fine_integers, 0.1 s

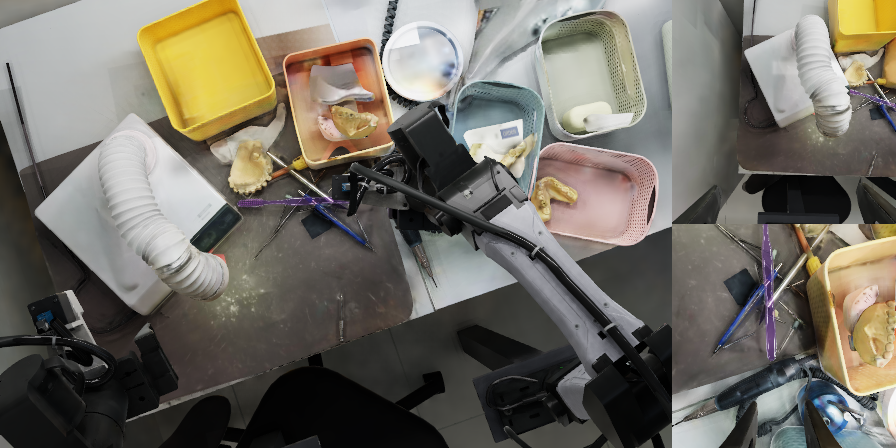R 341 -89 101, 20 30 -93, 94 -34 9, 30. L 268 274 306, 47 -1 -88, 3 -100 2, 92. Camera 270 16 1163, 5 -2 -100, -34 -94 0
34064,-8857,10077,-24167,-17236,-5163,2991,26821,27427,30554,30306,508,7640,9180

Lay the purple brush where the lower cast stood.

34936,-6438,8909,-24101,-17291,-5020,2928,26824,27422,30570,30301,508,7650,9180
